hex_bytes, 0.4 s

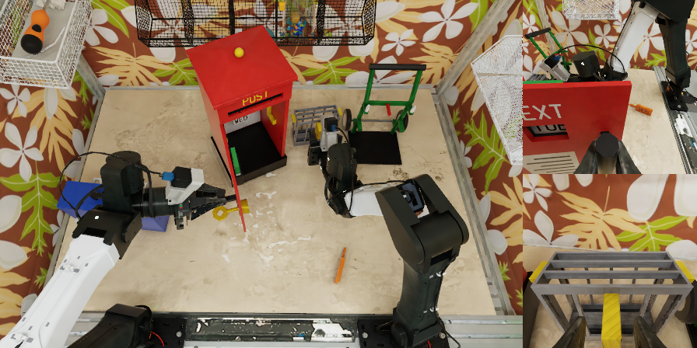R 150 762 513, -16 22 96, 99 0 16, 41. L -93 599 251, 97 21 16, 17 0 -99, 16. Camera 855, -1 89 45, 100 2 0

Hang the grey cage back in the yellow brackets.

80180B7FE800800800926800800800800800800FCC
